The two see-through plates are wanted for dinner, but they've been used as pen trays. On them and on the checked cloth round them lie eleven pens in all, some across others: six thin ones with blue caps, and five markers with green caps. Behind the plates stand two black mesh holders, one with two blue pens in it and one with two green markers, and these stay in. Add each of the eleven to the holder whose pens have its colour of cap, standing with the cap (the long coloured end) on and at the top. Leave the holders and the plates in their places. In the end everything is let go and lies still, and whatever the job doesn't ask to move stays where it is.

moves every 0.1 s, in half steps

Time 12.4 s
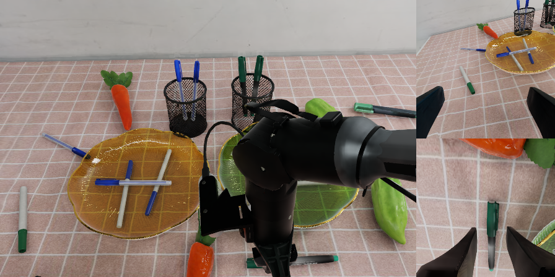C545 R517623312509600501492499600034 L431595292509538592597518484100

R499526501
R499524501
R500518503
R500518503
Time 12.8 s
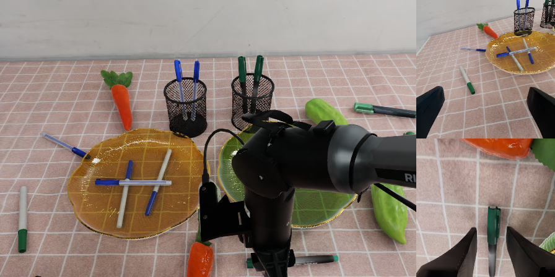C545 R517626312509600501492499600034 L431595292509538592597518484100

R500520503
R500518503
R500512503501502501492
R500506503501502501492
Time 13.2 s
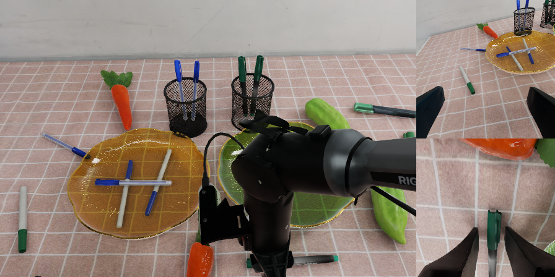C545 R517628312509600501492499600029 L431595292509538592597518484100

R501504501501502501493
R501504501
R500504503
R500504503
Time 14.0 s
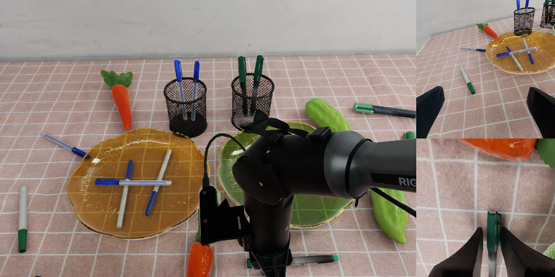C545 R517628312508600502493499600020 L431595292509538592597518484100

R500500500500500500487
R500500500500500500489
R500500500500500500491
R500500500500500500495
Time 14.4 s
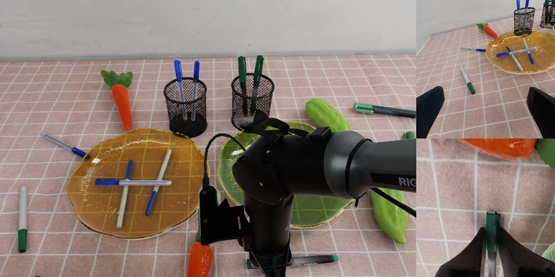C545 R517628312508600502493499600013 L431595292509538592597518484100

R500500500500500500495
R500500500500500500495
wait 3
R500486500 L502500504486496492500
R501470499 L503502506471494487500
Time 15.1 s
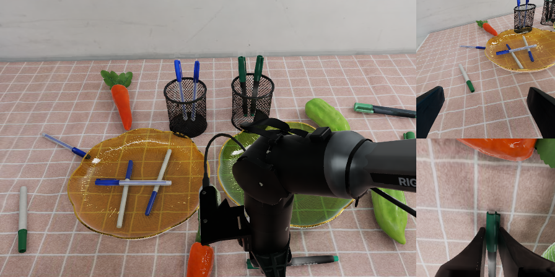C545 R517628312508600502493499600013 L431596293509540591597517483100

R500438508507508510490 L507498515455486474495
R499408518515516519490 L511498524445480465495
R498390542528530535490 L514500535441472458488
R502388562535542544490 L518504542441466455490
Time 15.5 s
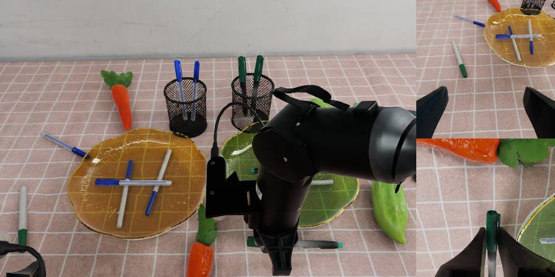C545 R517616316497599511504489599013 L432595297509567574600495493089

R501388583540550551490 L521508550442460456486
R500386599541552555490 L524510556444456458490
R500382610541550555490 L526514566447452460484
R500380616541550555490 L530516573450450463488
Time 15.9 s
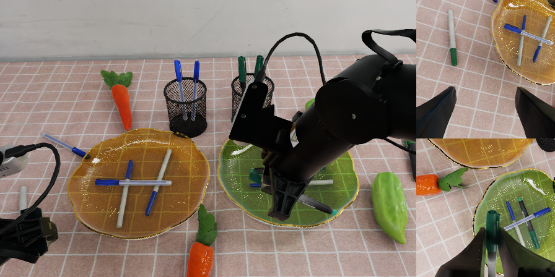C545 R517599332477590536536473589013 L435597308510585551594475523068

R500380622540546554490 L536518581452444463483
R499376629541544555490 L538520585455440463488
R499376632540542554490 L539522590458436466482
R501380633540540554490 L541520594461434466487
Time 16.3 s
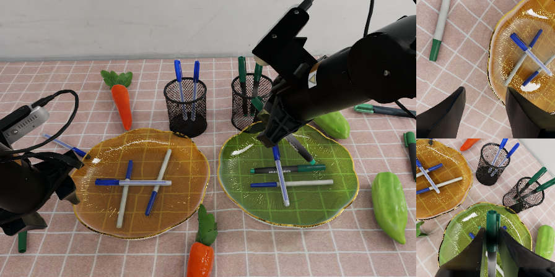C545 R517585350467575558562471573013 L439601322512593533578470555047

R502390637537536554490 L541522591464432468484
R504398639535534553490 L542522589465430470489
R505406643534534557490 L538522582467428471495
R507410644534532560490 L536520578467428471500
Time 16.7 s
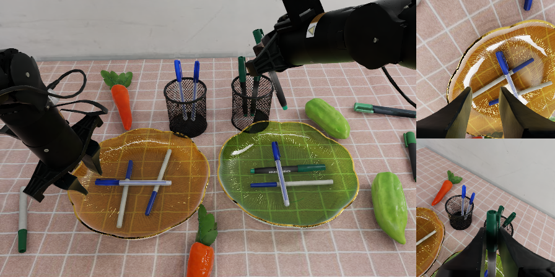C545 R516569376463549579584482551013 L446605340517596520541475588032

R508430631531528560490 L530516559468434475500
R509448619528524557490 L524512545471440478500
R507468586522518546490 L516508526477454484500
R506480561517514538490 L512504517483466489500
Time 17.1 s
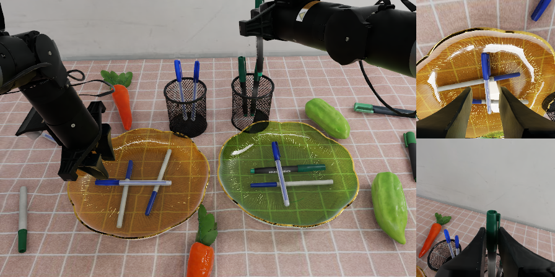C545 R517566394464529589593502537013 L449608349522597513509485598032

R505480532512508522490 L507500507490480493500
R506474517510504512490 L507498501494490494500
R506472508510500504490 L504496498497496497500
R506470506509500503490 L504496498
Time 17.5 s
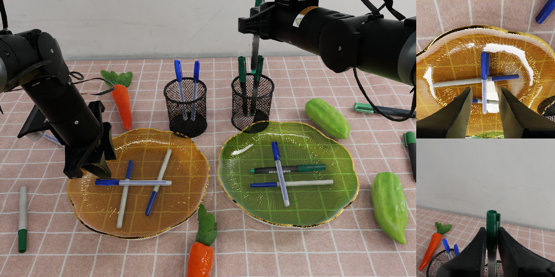C545 R517566397464525590593509535013 L449609349523597512503487599032

R506472506507500501490 L504496498
R506474506507500501490 L504496498
R504478504507500501490 L504496498
R501486501
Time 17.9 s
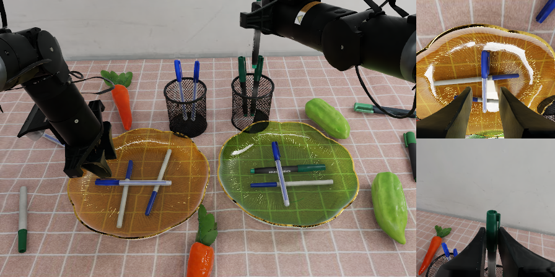C545 R517564397464523590593508535013 L450608349523597511503488599032

R500490500
R500494500
R500496500
hold
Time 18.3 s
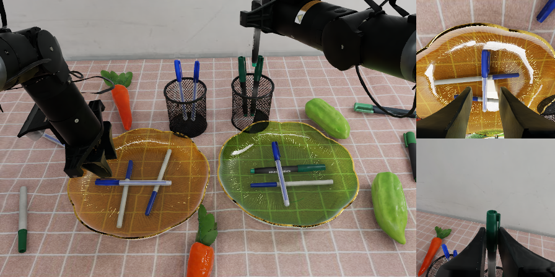C545 R517564397464522591593508535013 L450608349523597511502488599032

hold
hold
R506528503500502500490 L499516501497502500500
R510556507 L499532501494502500500
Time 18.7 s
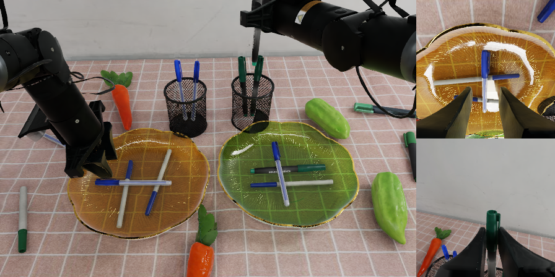C545 R517564398464520591593508535013 L450609349523597510502489599032

R510560507499504499490 L499530501494502500500
R512580508 L500528503
R512592508496504499490 L499526504
R512598508 L500528506
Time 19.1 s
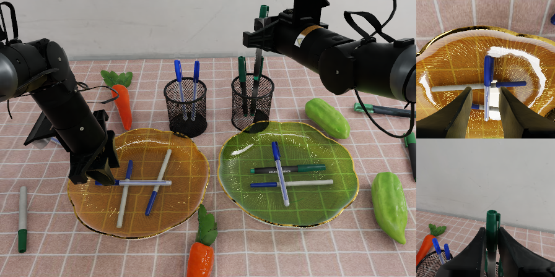C545 R519574399465520592594508534013 L450614349523597507502493600032

R512602508497504497490 L499532504
R513596507 L499534501
R511584505 L499532499
R510562504 L499524499
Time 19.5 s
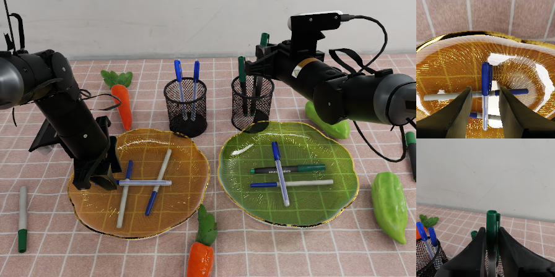C545 R521587400467520592594507532014 L450618349523597507502492600032

R507552501 L497518497
R506548500497502500490 L499514499
R504548501 L499514499
R506546500 L497514497
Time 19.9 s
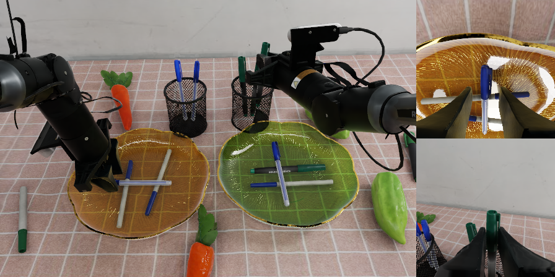C545 R522591400467519592594507532014 L450619350523597507502492600032

R506542500 L498512496
R504536498 L498512496
R504536498 L498510496500502500492
R504538498496502499490 L497508497500502500492
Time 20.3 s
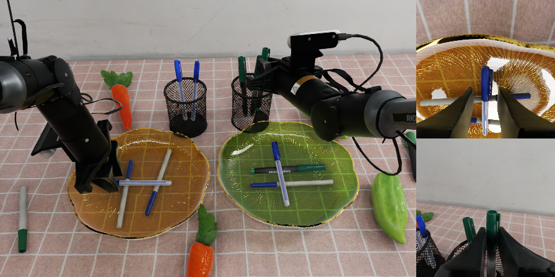C545 R522594401467519593594507532014 L450620350524597507502492600026

R504540498 L497508497500502500493
R506534497496502499514 L497508497500502503486
R506528497496502499514 L497506497501502501487
R503524497496502499510 L499504499500500500490
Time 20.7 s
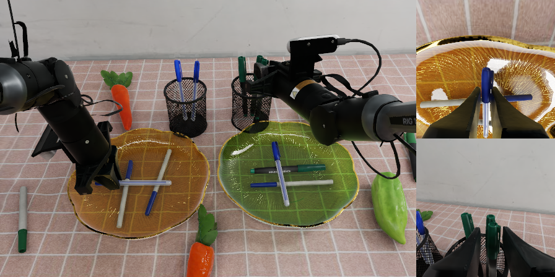C545 R522596401467519593595507532026 L450620349524597507503492600011

R503524497 L499502499500502500492
R503524497494502497500 L499502499499500501493
R503524497494502497500 L499502499499500501495
R501522496
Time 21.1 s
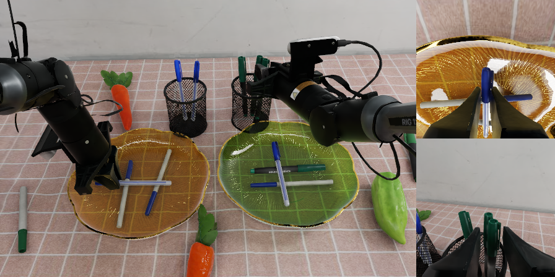C545 R523597401468520593595507531026 L450620349524597507503492600010

R500516497
R497510497
R497504497
hold
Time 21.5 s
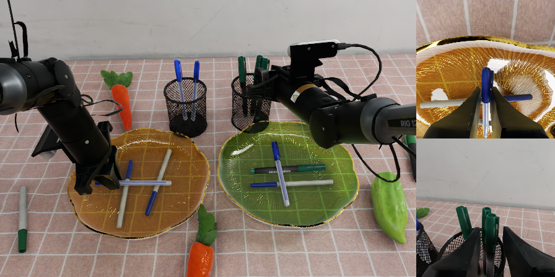C545 R523599401469521593595507530026 L450620349524597507503492600010

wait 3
R505498486 L500484500
R511496471496500499500 L500468500
R521488449491500497500 L512436517513510501491
R528476433490500496500 L525406535528522502491
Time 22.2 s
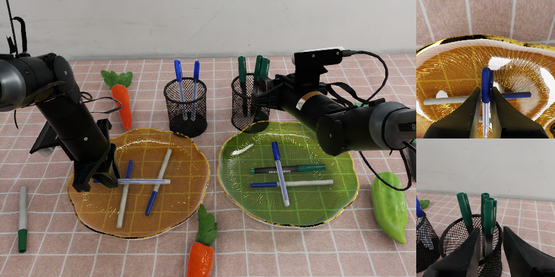C545 R525600394469527591595507530026 L450617350523597508505491599010

R539464432487502496500 L540382557550540506491
R551460438482504496500 L553372569564552508491
R576480448469510492500 L559370575571558512491
R596504454456516488500 L560368582577560515491
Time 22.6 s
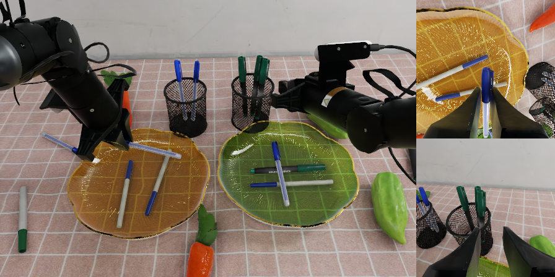C545 R534596384473540588596507526026 L458601359524593530532464588010

R612522460449520487505 L559366583577560518491
R618528466446522487505 L557364582578558522491
R621526480449524490500 L556366578578556525491
R623522490455526493500 L556366575580556529491
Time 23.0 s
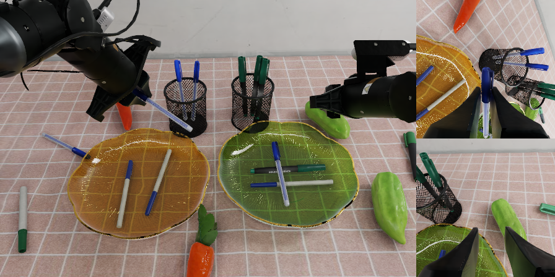C545 R553602378487566574599506511030 L466586370528579554561442554010

R622520497456526494500 L553368572579554533491
R622526497456528494500 L553370569577552538491
R623536498452528496505 L550378564578548543491
R624542497450528497505 L547388558578546546491
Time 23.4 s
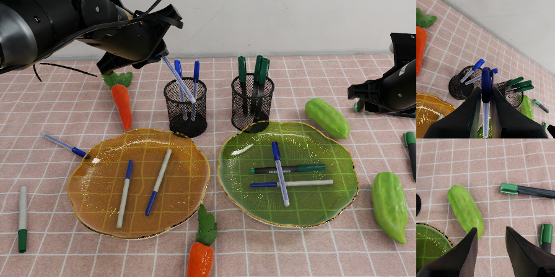C545 R573607378499583555600505495033 L474572381532561573583445509010

R619542497449528499500 L542408554573542550491
R613538494450526500500 L539420548572538555491
R593532492455522501500 L532434539564532552491
R579526489460520501500 L526444530558528549491
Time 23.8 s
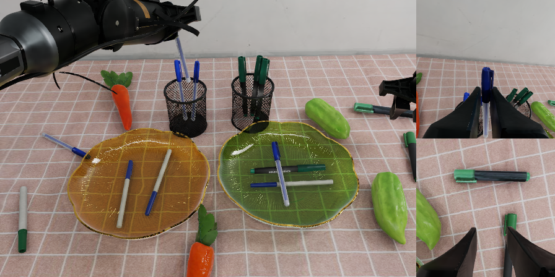C545 R590613377504595531598502481034 L479565388534544583593474475010

R556518490469514501500 L519458518543520538491
R539510490476510499500 L514470511533514529491
R525504494487506499500 L510476504522508515491
R515500495493506499500 L507476501513506507491
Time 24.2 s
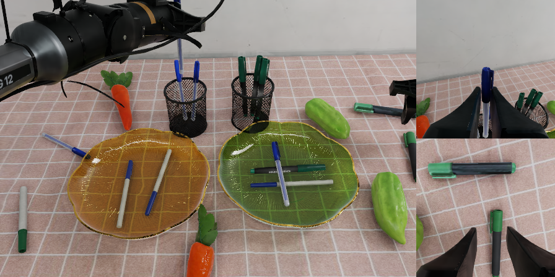C545 R594615376504598519597500477034 L481564390534537586594494465010

R513498498 L506474500510504501491
R513498498 L504474498507502498491
R513498498 L504474498507500496491
R513498498 L504474498507500496491
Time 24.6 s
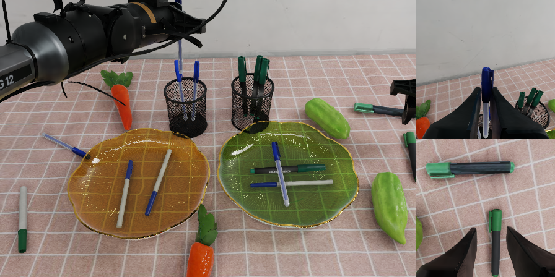C545 R595615376505598518597500476034 L481564390535537586593495464010

R511498500 L504474498506500497491
R506500500 L503478497
L503482497
L501484499
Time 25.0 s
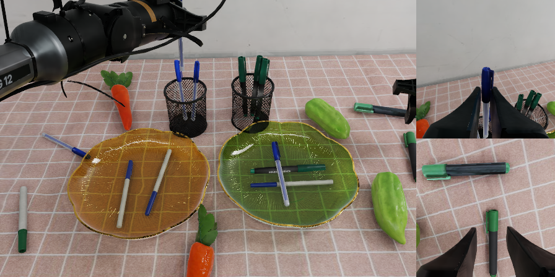C545 R596615376505598518597499475034 L482562390535535587593495464010

L500488500
L500492500
hold
hold
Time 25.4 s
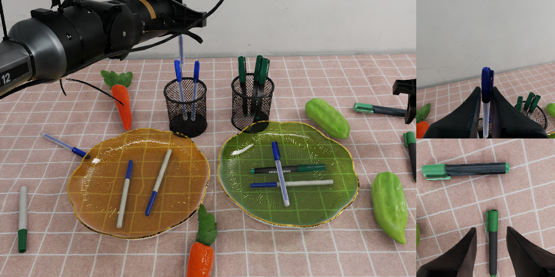C545 R596615376506598518597499475034 L482561390535534587593495464010

hold
hold
R501518499497502500500 L494532506
R506534497494506500500 L490560510
R506536497494506500500 L489566509
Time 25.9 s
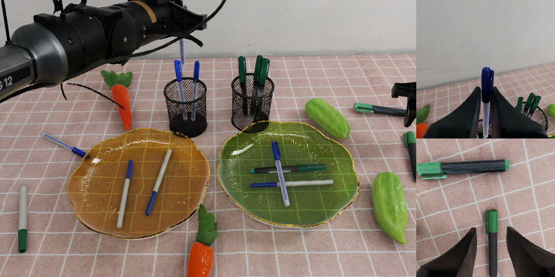C545 R596618375506599516596499473034 L482563390536533587593496464010

R504536498 L486588512496498502491
R503532500497502500500 L482598513496496502491
R502532504497500500500 L478602515
R503530506 L475604515499494501491
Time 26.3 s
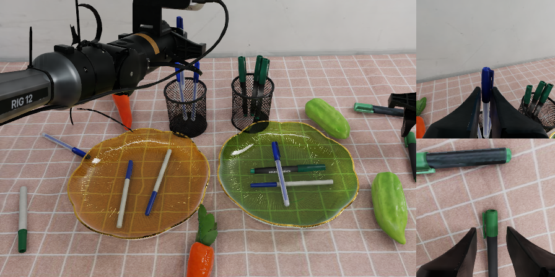C545 R596623374506599512596498472034 L481576392535533587593496464010

R502528507500500500500 L475596515497494500491
R503520508500500500500 L476584513
R502514507 L480564509
R502508507 L482554508
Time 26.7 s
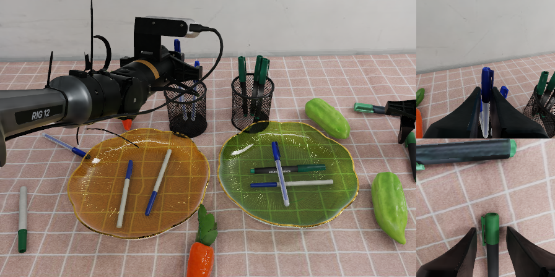C545 R597627374505599510596498472034 L479586393534533588594496466010

R502504507 L485550505
R502502507 L485550505499496501491
R502502507 L484548502
R502504507 L484546502
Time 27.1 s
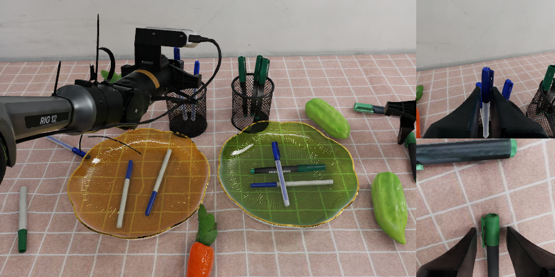C545 R597628374505599510596498472034 L478590394534533588594496466010

R502504507 L484538502
R502504504501500499492 L484538502
R502504504500500500492 L484538502
R500502506503500500495 L484540502
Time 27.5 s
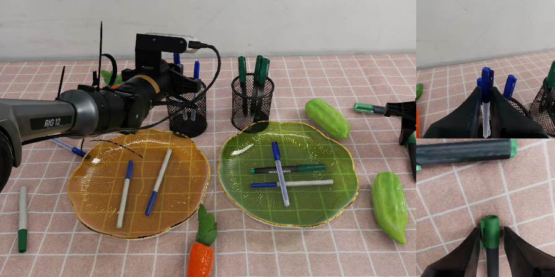C545 R597628374506599510596497472027 L478593394533532589594497466010

R500500506503500500485 L486536500497496500518
R500498503503500500492 L486530500497496500518
R500498503501500501487 L487526499496496502513
R500498503500500500492 L487526499
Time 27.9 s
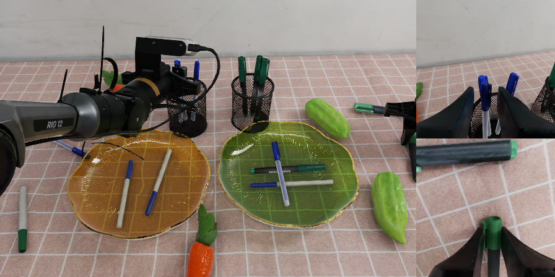C545 R597629375506599511596497472020 L477594395533532589594496466027

R499498501500500500488 L489526497
R499498501500500500492 L489526497
R500500500500500500492 L490522499
R500500500500500500492 L493516499
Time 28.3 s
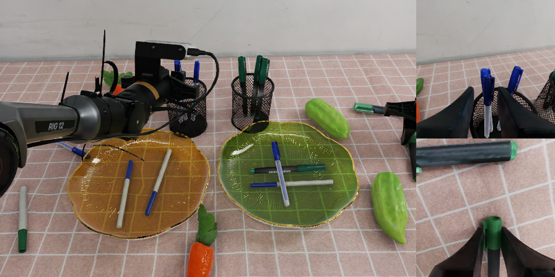C545 R597628375506599511596498472020 L477596394532534589594496467027

L494506500
hold
hold
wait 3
R500484500 L495496485
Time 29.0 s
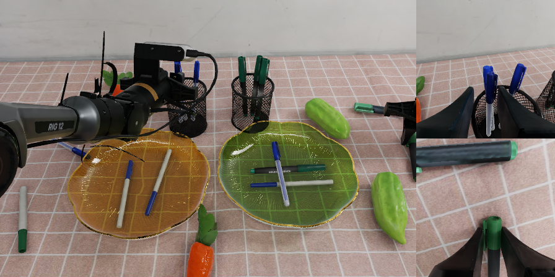C545 R597628375506599511596498472020 L476597394531534589595496468027

R500468500503500500490 L491492472497500500500
R477442503517492502490 L484486447493500502500
R456420508533484503490 L480476431492500503500
R419400522550474503490 L477464423487500502500
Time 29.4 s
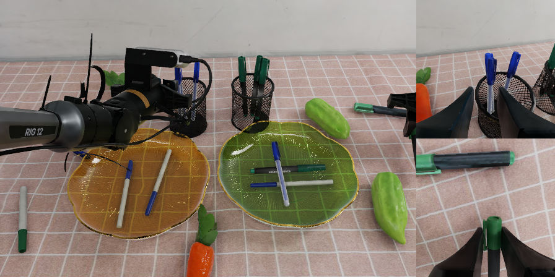C545 R594620375505598521597501476020 L473595385531538587595496468027

R386392536562466504490 L475460421483500500500
R369388539565464504490 L471484420468496502500
R367384539565466504490 L465514417451494506500
R371382537564470503490 L463534420438492507500
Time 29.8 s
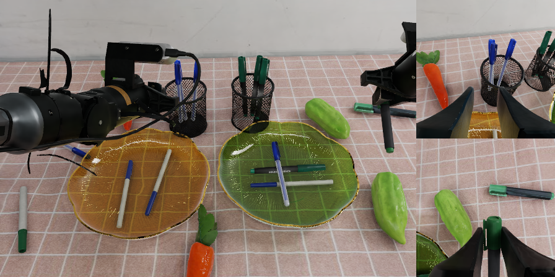C545 R574603382496585553600508496020 L468592373528554579596493471027

R374382534564470503490 L461542422432490507500
R374382534562472504490 L461544433431486506500
R374382532561474505490 L465544444432484507500
R372382530561478505490 L465546453432484507500
